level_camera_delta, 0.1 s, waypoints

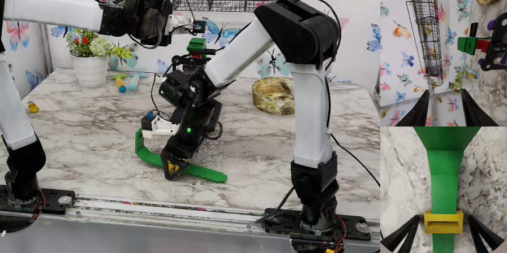R -33 600 903, -31 94 12, 35 0 93, 88. L -62 305 1096, 20 22 95, -7 98 -21, 53. Camera 617, 0 48 88, 100 0 0

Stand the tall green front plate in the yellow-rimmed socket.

R501500500500501500461 L500500501500499499501
